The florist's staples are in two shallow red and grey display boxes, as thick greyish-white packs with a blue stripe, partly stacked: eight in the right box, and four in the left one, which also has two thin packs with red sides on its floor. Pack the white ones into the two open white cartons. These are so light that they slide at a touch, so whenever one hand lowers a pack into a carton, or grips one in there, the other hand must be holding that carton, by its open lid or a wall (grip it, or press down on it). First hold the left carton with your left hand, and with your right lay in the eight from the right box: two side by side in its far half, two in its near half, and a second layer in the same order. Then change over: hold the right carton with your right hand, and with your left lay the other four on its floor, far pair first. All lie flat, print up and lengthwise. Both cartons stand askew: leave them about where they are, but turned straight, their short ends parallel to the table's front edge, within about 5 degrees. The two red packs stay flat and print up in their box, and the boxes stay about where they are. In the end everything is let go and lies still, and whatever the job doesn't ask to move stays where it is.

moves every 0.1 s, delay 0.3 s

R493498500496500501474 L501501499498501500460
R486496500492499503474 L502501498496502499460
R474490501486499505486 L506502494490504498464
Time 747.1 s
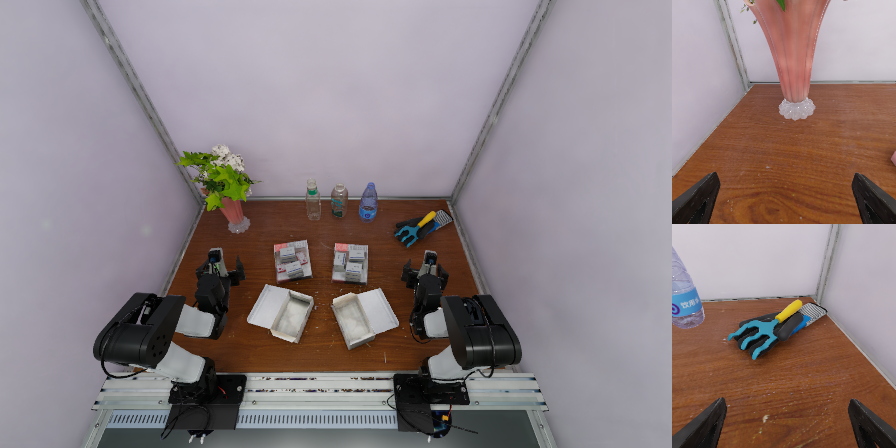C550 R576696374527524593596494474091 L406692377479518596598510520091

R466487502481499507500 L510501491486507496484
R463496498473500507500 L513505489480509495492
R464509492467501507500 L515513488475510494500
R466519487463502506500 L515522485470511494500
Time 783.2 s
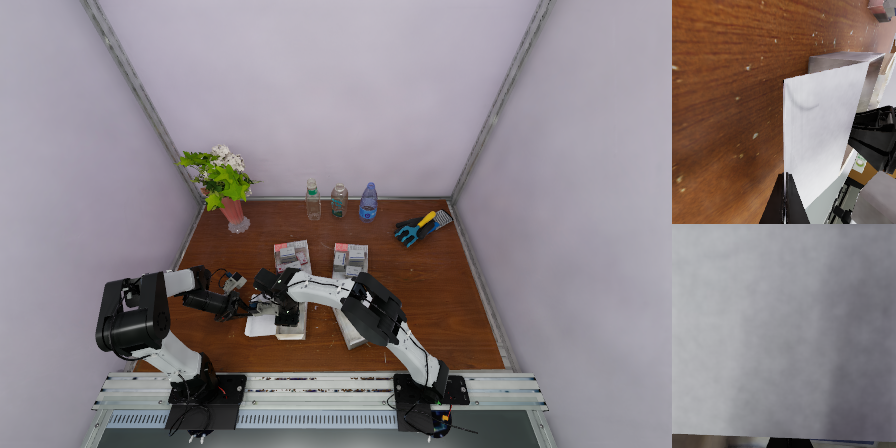C550 R460719335484599497500503600000 L433712337577564498564423500001

R501502508504500498500
R501502507503501498500
R502502506503501498500
R501501506503501499500
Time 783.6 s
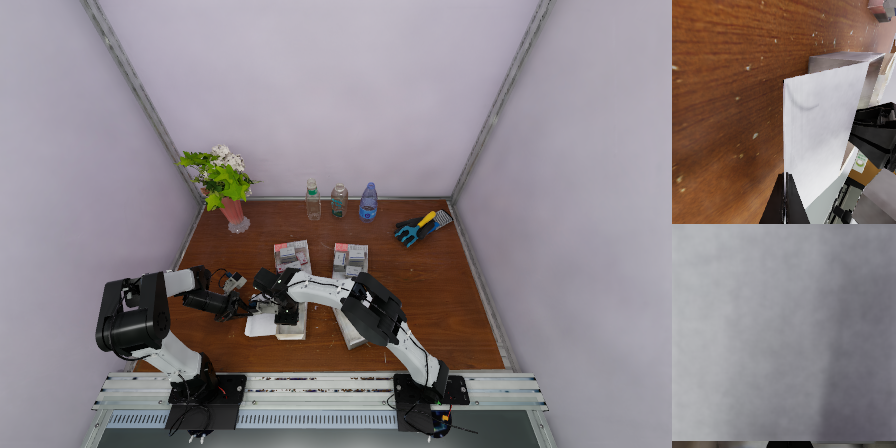C550 R459719336483599501500499600000 L433712337577564498564423500001

R501499506
R500499504
R500499503
R499499502
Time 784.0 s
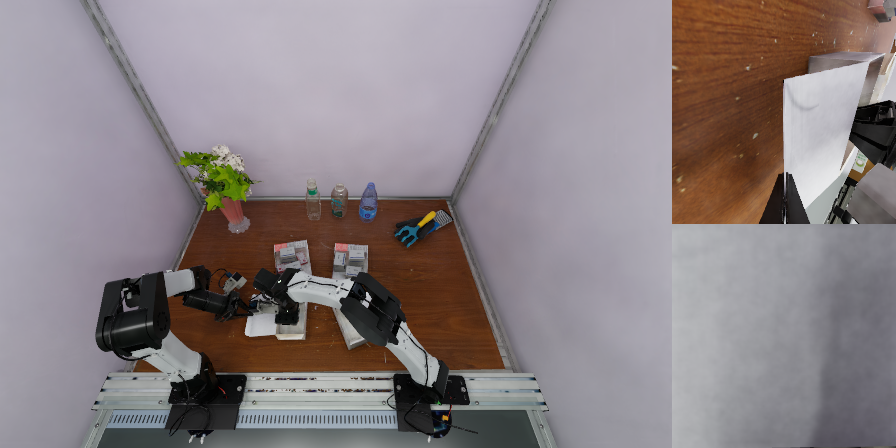C550 R460720337485599502500498600000 L433712337577564498564423500001

R499499502
hold
hold
hold
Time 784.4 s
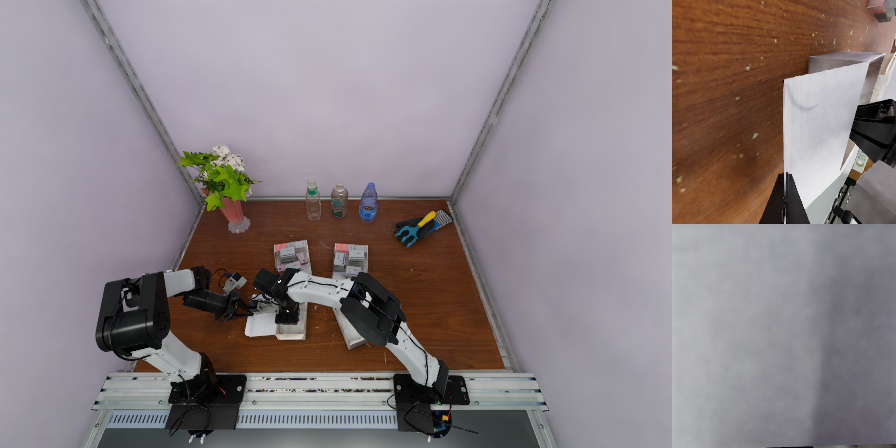C550 R460720337485599503500497600000 L433712337577564498564423500001

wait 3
R500496497498499501500
R501493493496499501500
R501483493497499502500
R501472493498499504500
R500462494500499506500
R500452495501499508500
R499451495502499508500
R500456496502499508500
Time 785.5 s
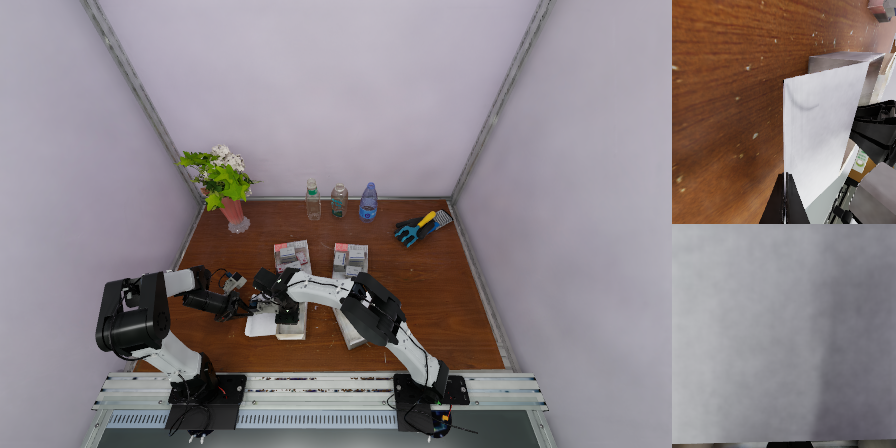C550 R460719337485599502500498600000 L433712337577564498564423500001

R501470495500499505500
R502479496499499503500
R502484495
R501484495499499503500
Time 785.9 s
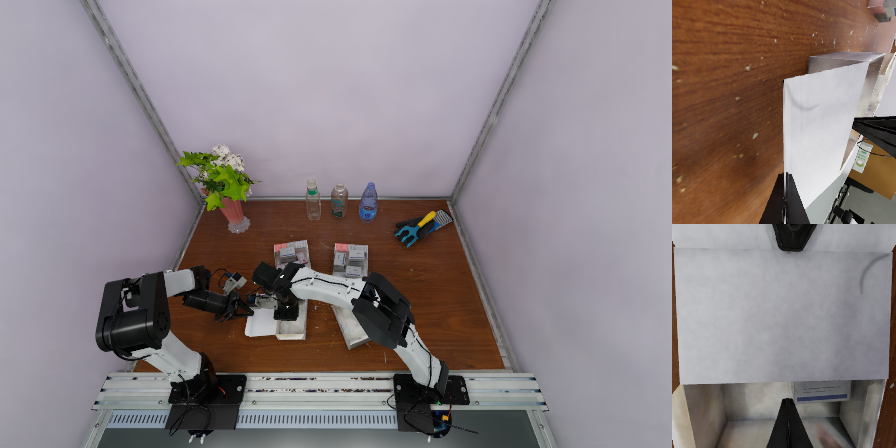C550 R459709337480598505500495600000 L433712337577564498564423500001

R500485495499499503500
R500485496499499503500
R500486496500499503500
R500488497
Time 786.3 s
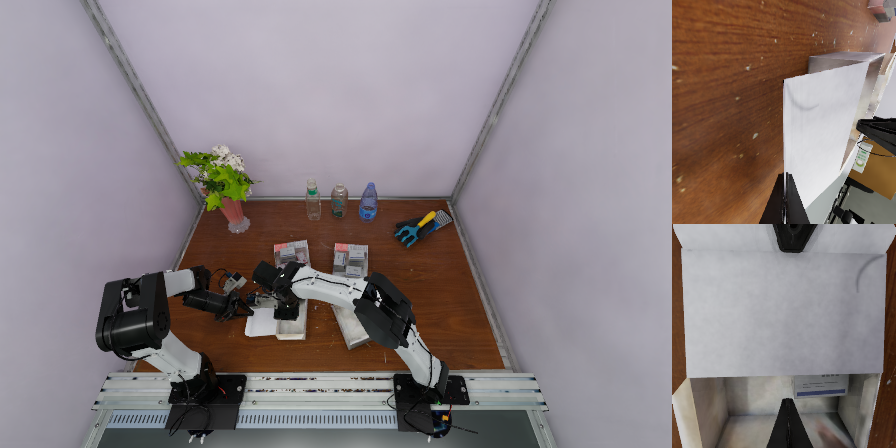C550 R460709337480598505500495600000 L433712337577564498564423500001

R500493498
hold
R502506499
R502507499
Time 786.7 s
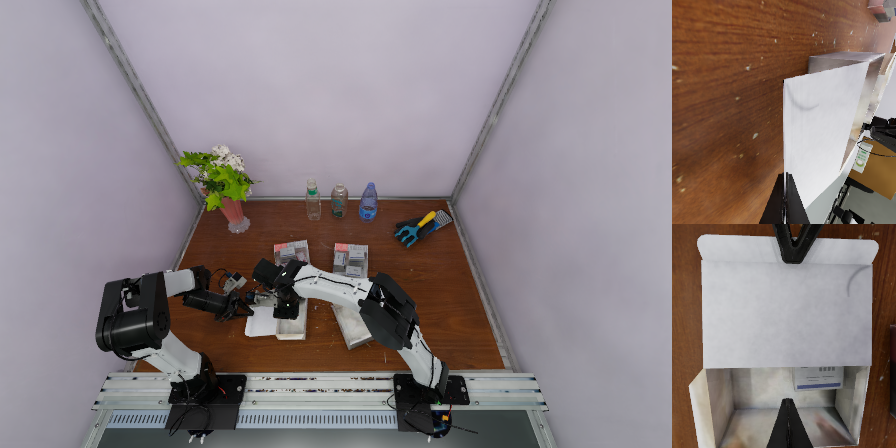C550 R459704336477597505500495600000 L433712337577564498564423500001

R502507499
R502506500
R501505500
R500503501
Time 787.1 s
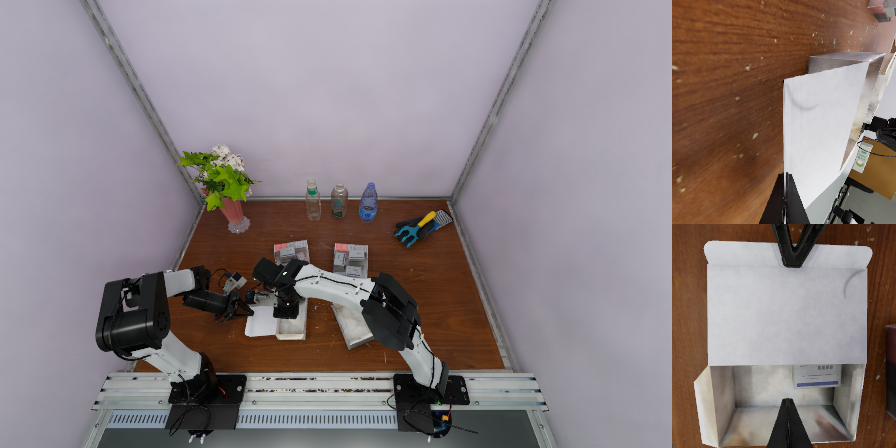C550 R460704336476597505500495600000 L433712337577564498564423500001

R499503501
R499502501
R499502501
R500498501499505499540
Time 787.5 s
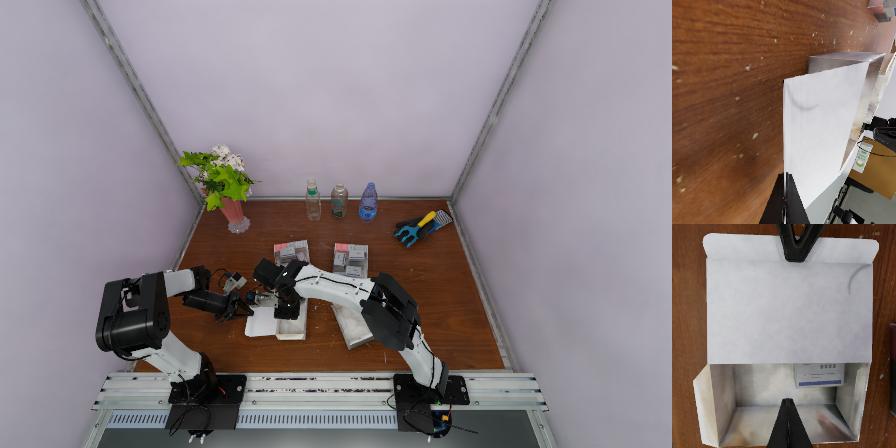C550 R460704336477597505500495600000 L433712337577564498564423500001

R500493502498510499540
R504486506498518499540
R508480510497524499526
R516483516497528498518
R522486520497530498506
R530488528498530498500
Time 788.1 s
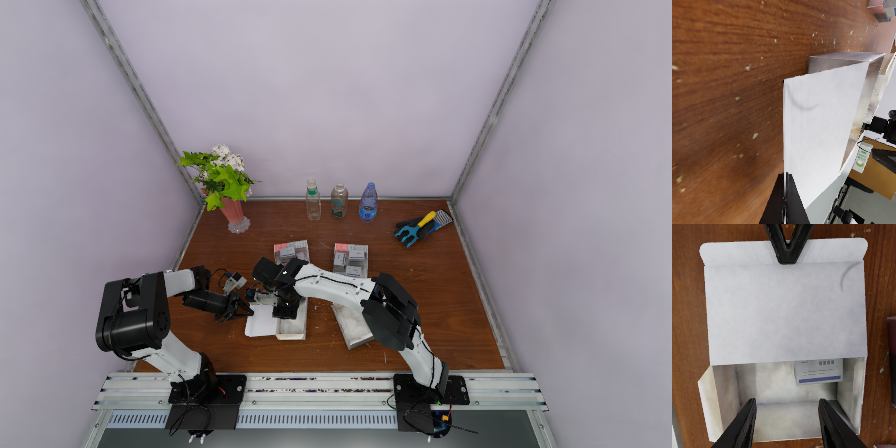C550 R460702336477597505508497600053 L433712337577564498564423500001

R535488533499529499500
R531487527500523499500
R532487526500522499500
R532487526500522500500
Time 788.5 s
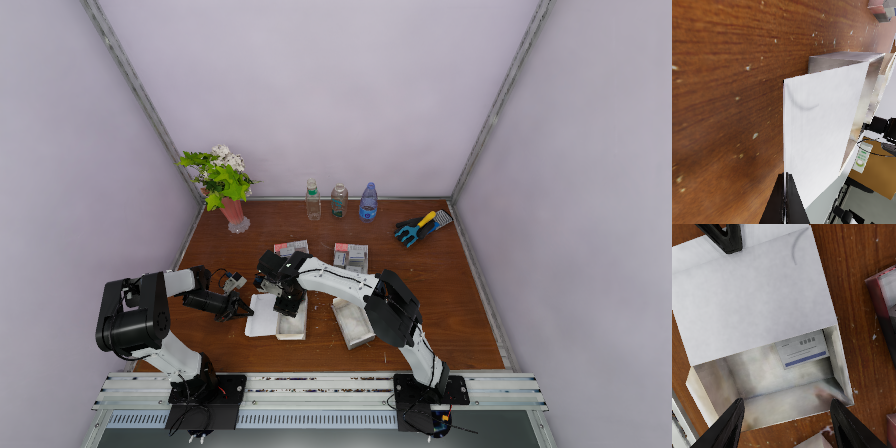C550 R467702343481598506536501593064 L433712337577564498564423500001

R529489522500519499500
R533489526500521499500
R534488527500522499500
R530488522500519499500
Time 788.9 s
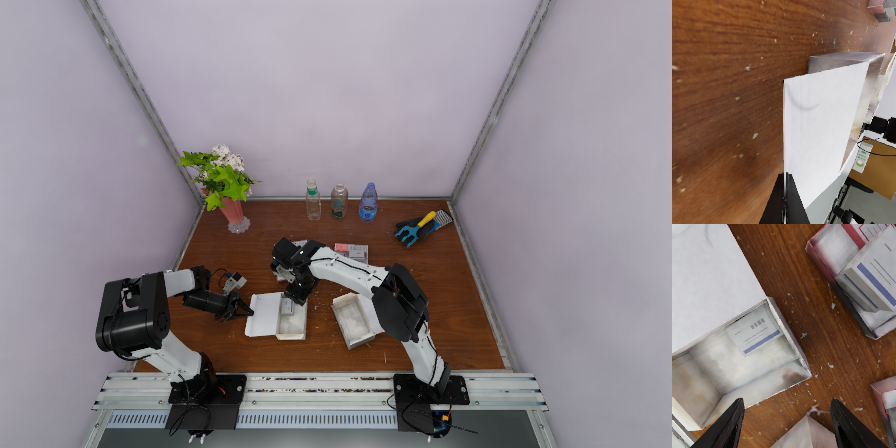C550 R476701351484598508554502584064 L433712337577564498564423500001

R533488524500521499500
R534488526499522499500
R530488522500519499500
R532488525500520499500
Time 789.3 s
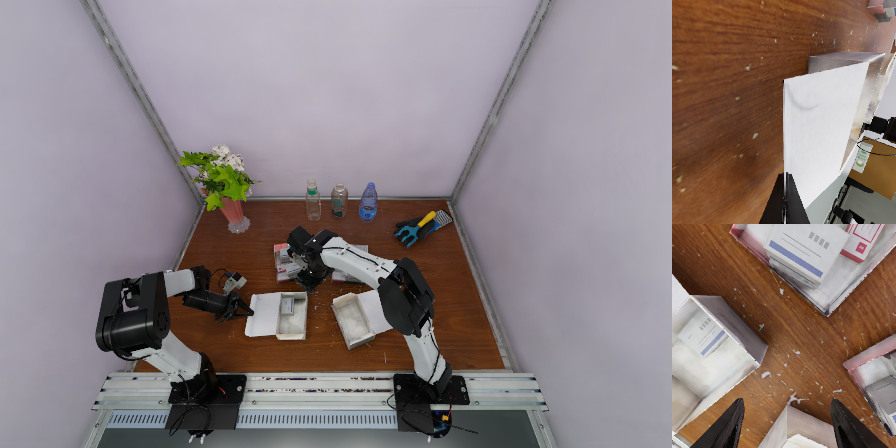C550 R484700359486599509569503572064 L433712337577564498564423500001

R531488527500521499500
R526487524501518499500
R529489528500520499500
R531493529499521498500
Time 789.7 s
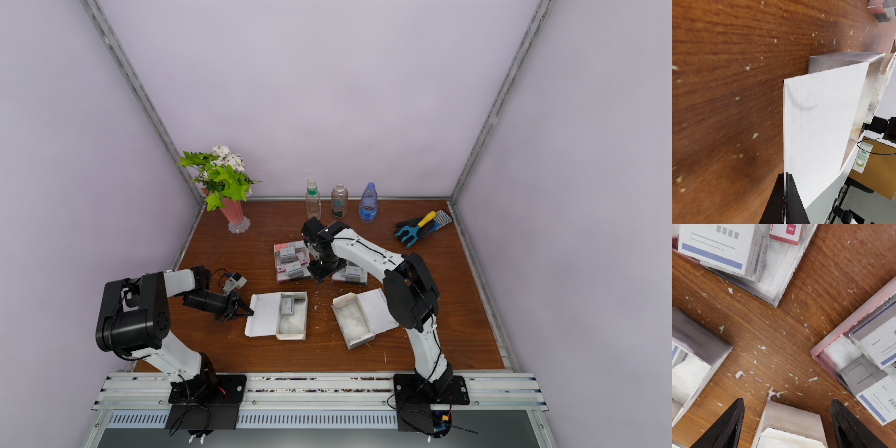C550 R494700366489599509582504557064 L433712337577564498564423500001

R528496525498519498500
R531500526497520497500
R531502524497521496500
R528502522497519496500
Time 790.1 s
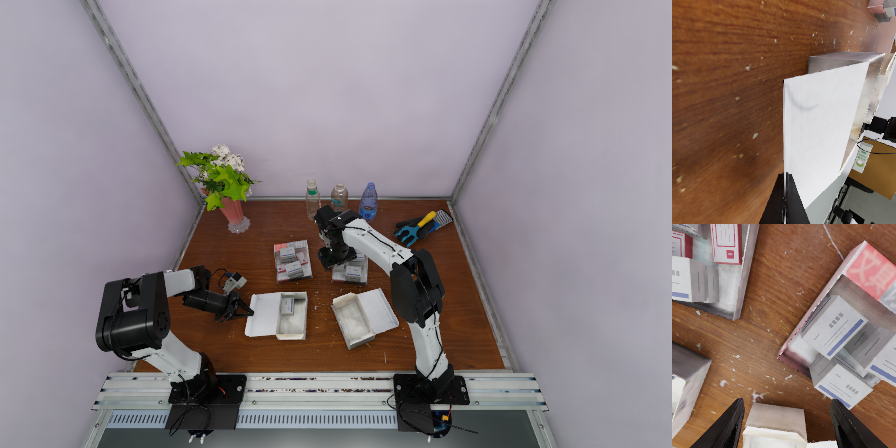C550 R502697375490599511591505541064 L433712337577564498564423500001

R527501520497519496500
R525501517497518496500
R522501515497518497500
R518502511498514497500
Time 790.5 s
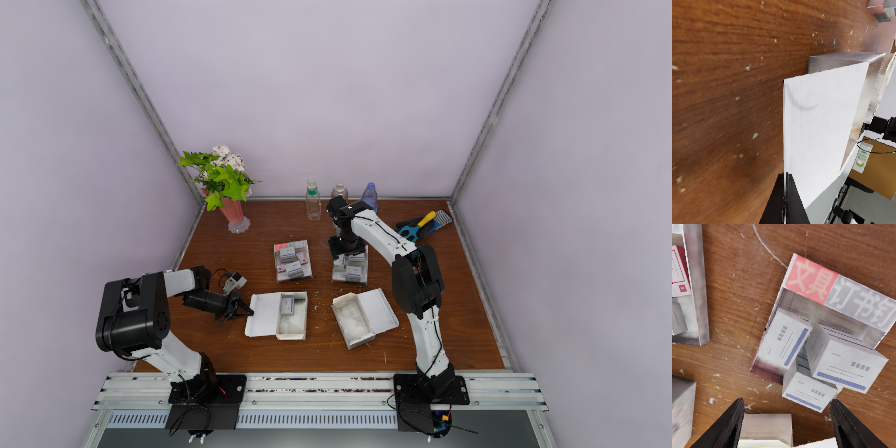C550 R509697381492599510596505526064 L433712337577564498564423500001

R516504508498512497500
R513506507498510496500
R512506508499509496500
R512507509499509497500
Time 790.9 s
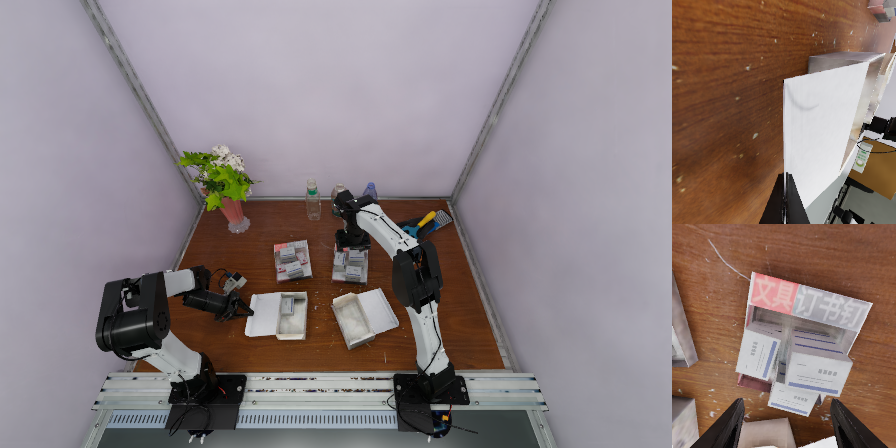C550 R514697386494599510599505512064 L433712337577564498564423500001

R513506508499509497500
R513505509499509497500
R512504509499508497500
R510503507500506497500
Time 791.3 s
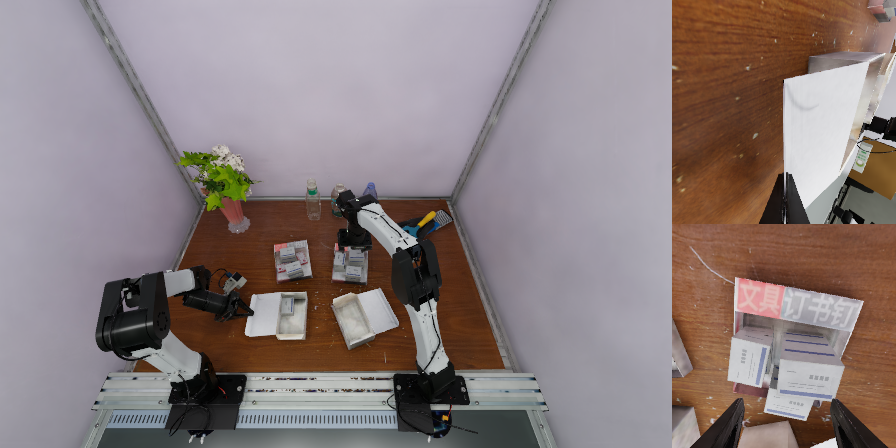C550 R516699387495600508600504504064 L433712337577564498564423500001

R508502504500505497500
R507502503500503497500
R507502502500503497500
R507502502500503497500
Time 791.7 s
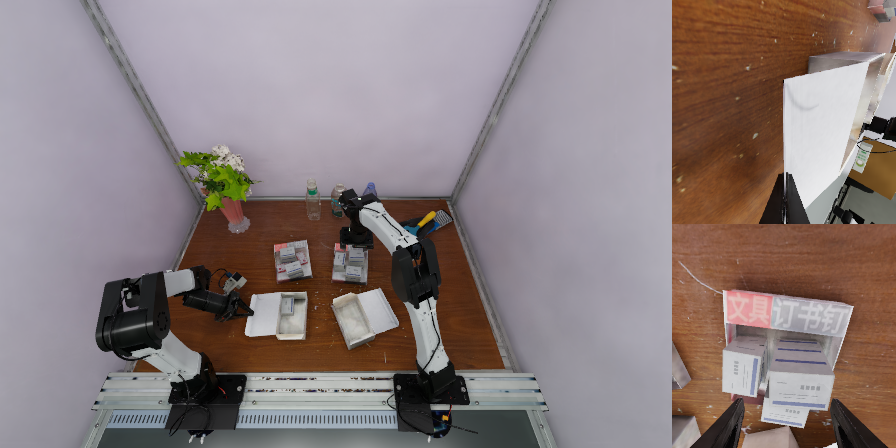C550 R517700389495600508600505500064 L433712337577564498564423500001

R507502501499503497500
R506502501499502497500
R505501501
R503501501
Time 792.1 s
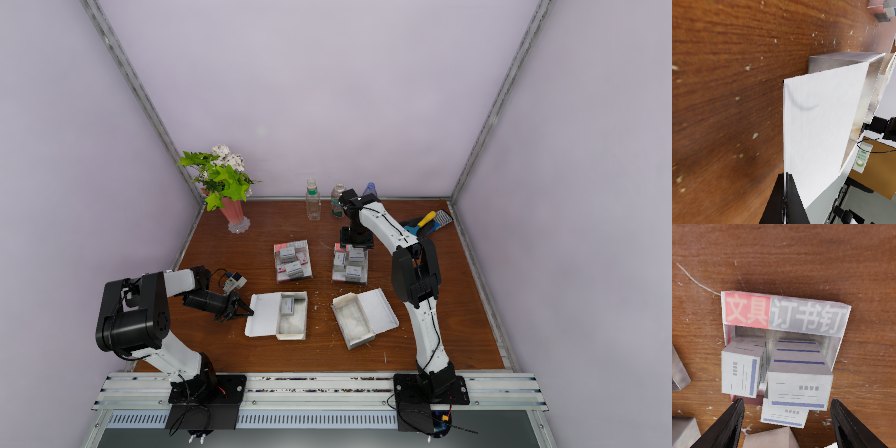C550 R518700389496600509600504498064 L433712337577564498564423500001

hold
hold
hold
hold
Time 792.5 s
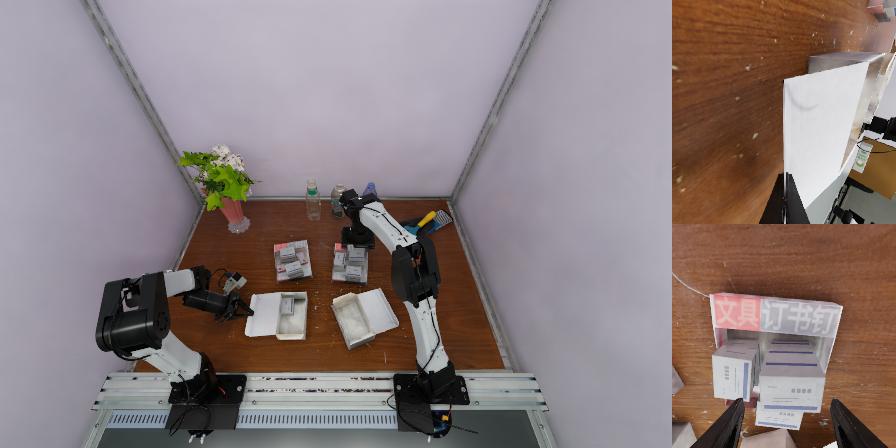C550 R519700390499600508600502497064 L433712337577564498564423500001

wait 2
R500504500499501499500
R502508499498501498500
R502512499498501498500
R502512499497501498500
R501511499498501498500
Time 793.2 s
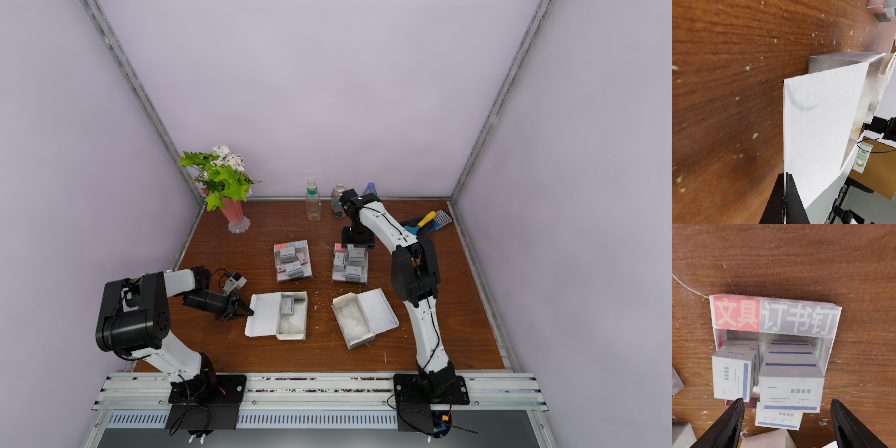C550 R519701390499600508600501497064 L433712337577564498564423500001

R501511499
R501510499498500499500
R500508499
R500509499
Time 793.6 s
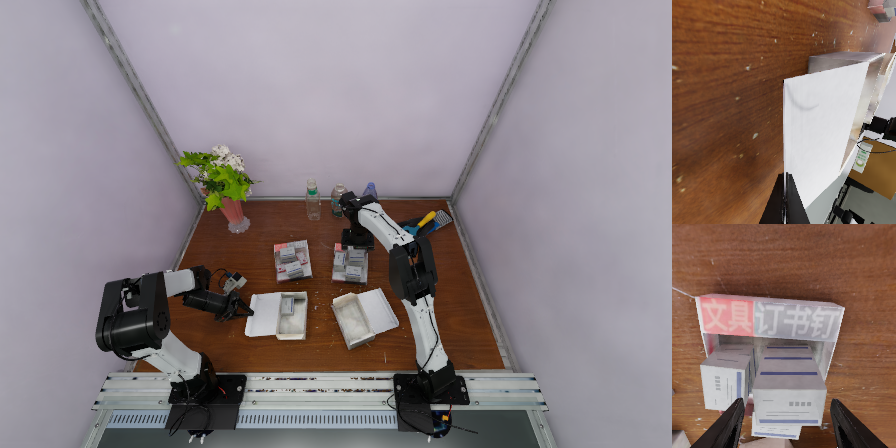C550 R520704390501600505600499496064 L433712337577564498564423500001

R500508499
R500506500
R500504499
R500505498
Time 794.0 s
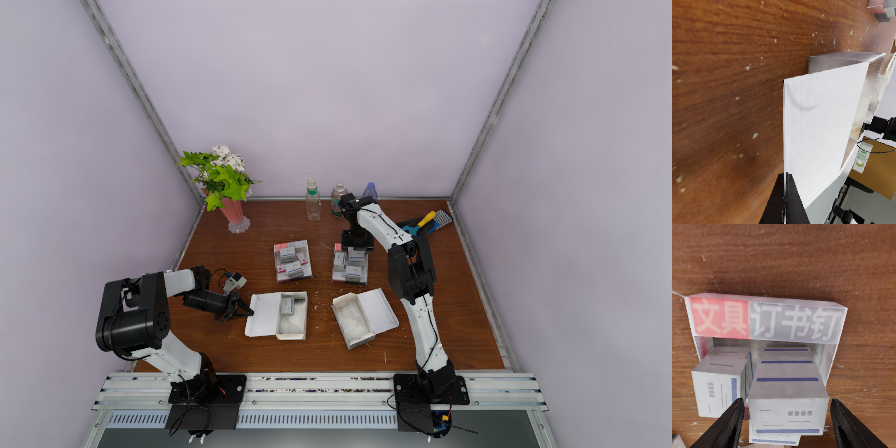C550 R520706389502600504600499496064 L433712337577564498564423500001

R500505498
R501505498
R501504498
R500502498
hold
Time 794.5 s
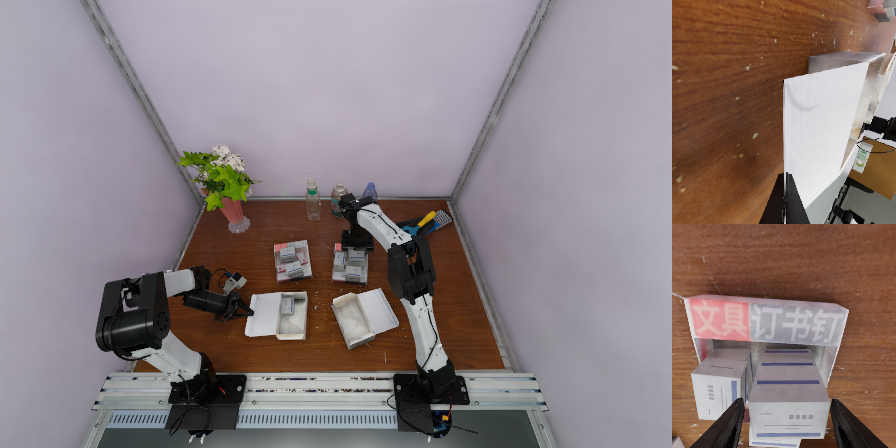C550 R520707390501600504600499496064 L433712337577564498564423500001

hold
hold
R500500499499500500480
R500500499499500500480
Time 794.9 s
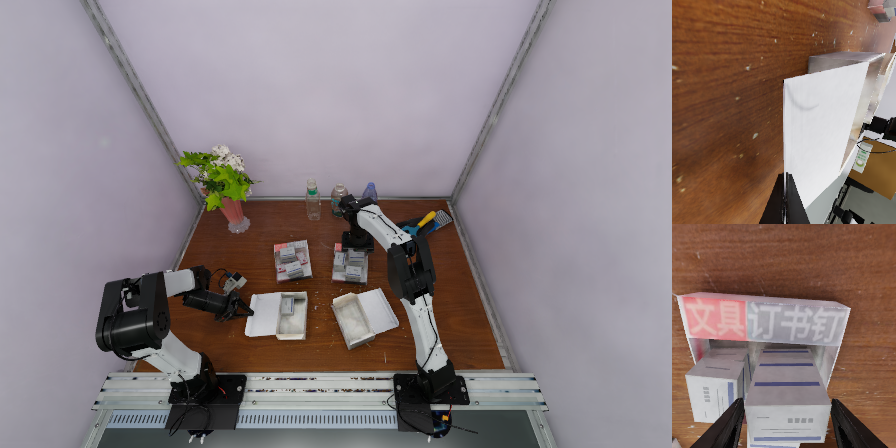C550 R520707389502600504600499496064 L433712337577564498564423500001

R500500500500500500489
hold
hold
hold
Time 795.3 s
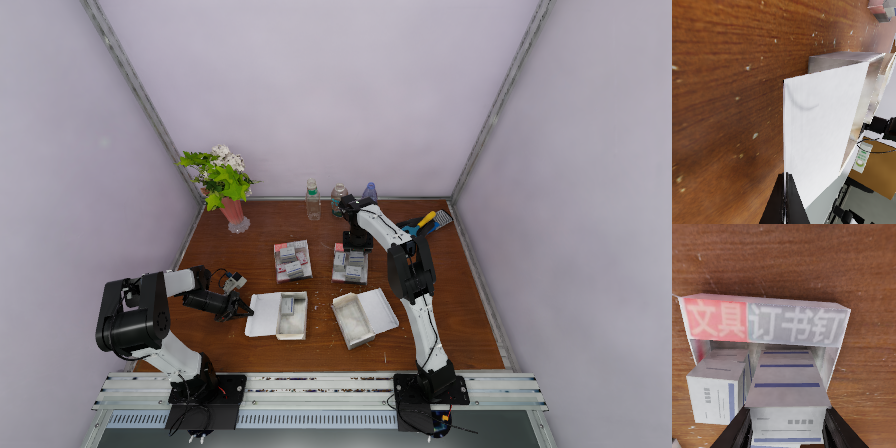C550 R520707389502600504600499496048 L433712337577564498564423500001

R500493500501500500481
R500488500502500501481
R500476500504500502482
R500464500507500503490
R498458499507494502490
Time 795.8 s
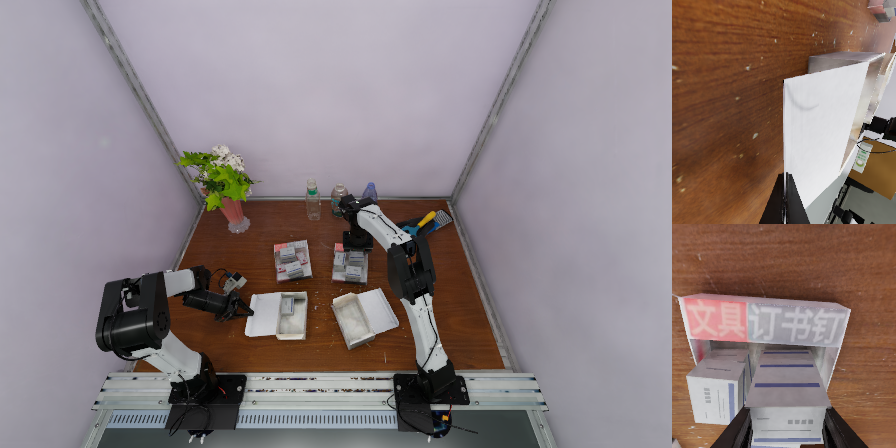C550 R520707389502600504600499496047 L433712337577564498564423500001

R497453499508487502490
R491454495508480501490
R485456491507475501490
R481464487507472500490
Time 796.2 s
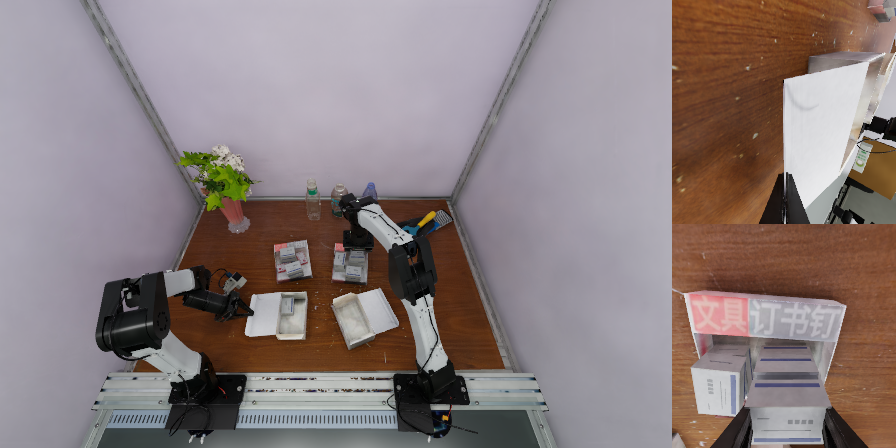C550 R520704389501600505600499498047 L433712337577564498564423500001

R476470484507469500490
R471477478507469500490
R468483474507469500490
R476485482507478500490
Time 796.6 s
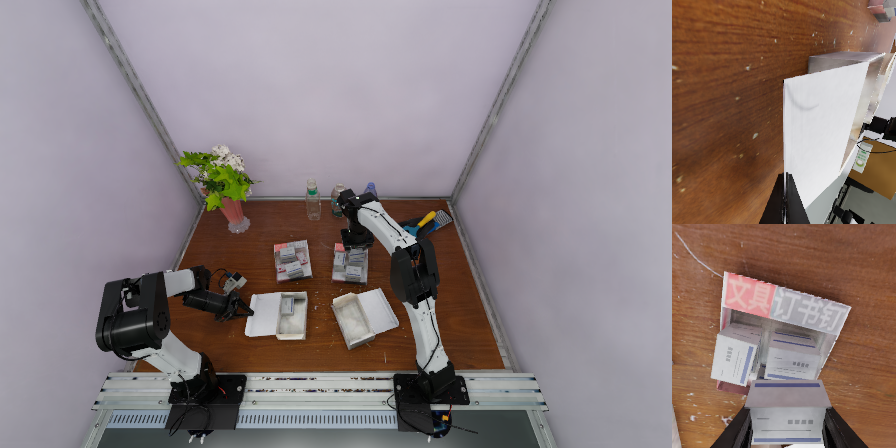C550 R516697386500600507598499522047 L433712337577564498564423500001

R473486483508478501490
R471486483509477501490
R478485487508482502490
R472484484508480502490
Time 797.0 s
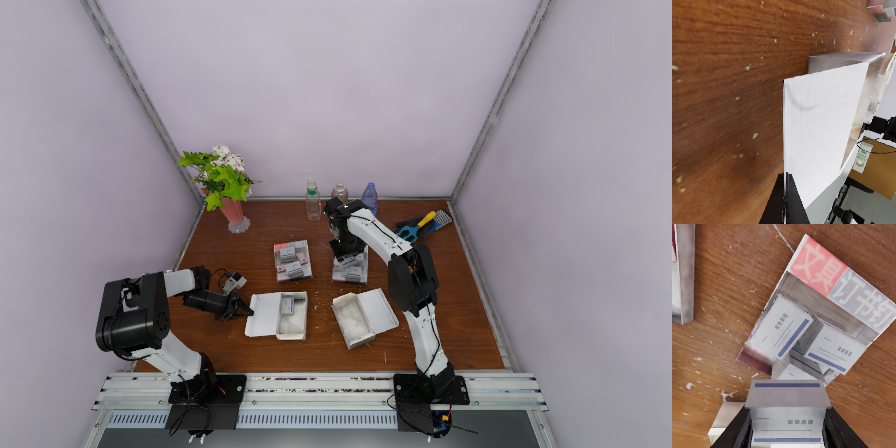C550 R509698378500600507590497544047 L433712337577564498564423500001

R469485482508478502490
R476485486507482502490
R472486481507480502490
R470486480507478503490
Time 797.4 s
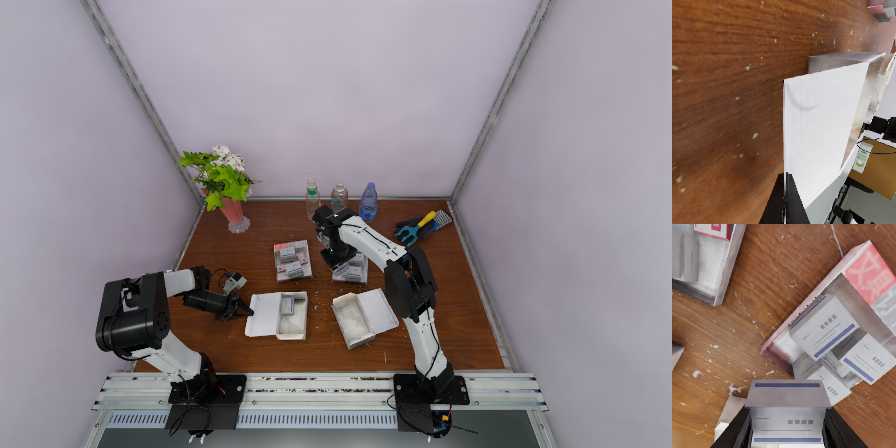C550 R501699372499600509579495562047 L433712337577564498564423500001

R477485485507483503490
R473485482507480503490
R470485479507478503490
R476484484507482503490
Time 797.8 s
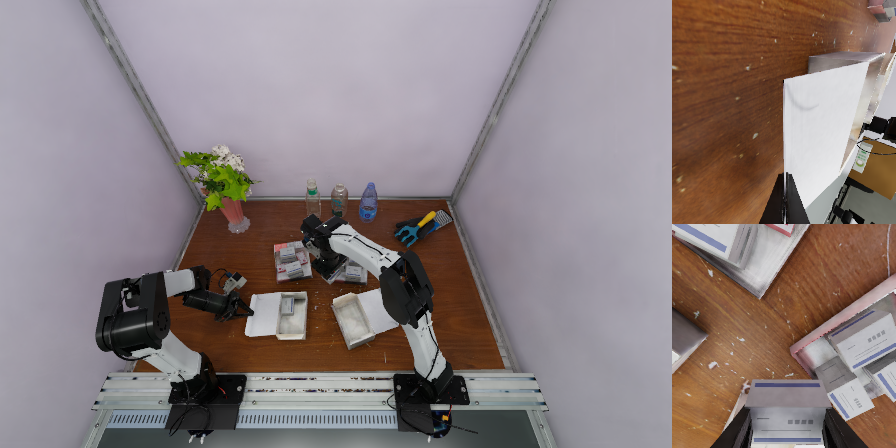C550 R493701365498600510565494576047 L433712337577564498564423500001

R472485480506480503490
R470486479507478503490
R476485485506483503490
R472487481506480502490
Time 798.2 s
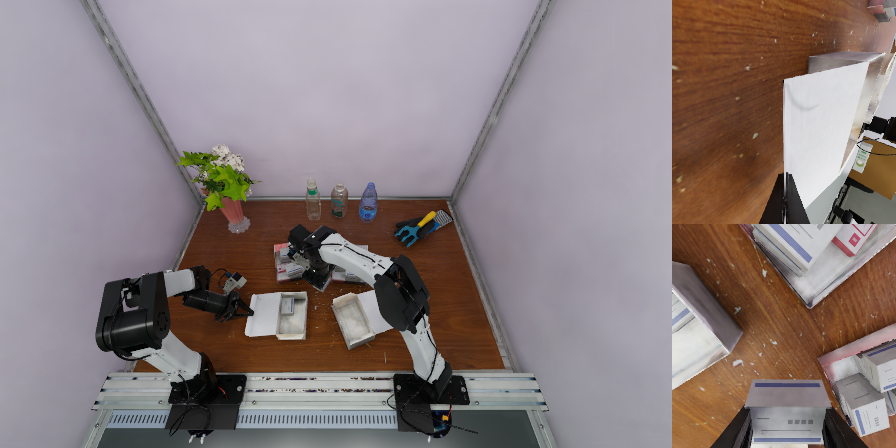C550 R486702359497599511550492586047 L433712337577564498564423500001

R472489480505480502490
R475489485505482502490
R474490485505481503490
R476492489505481503490
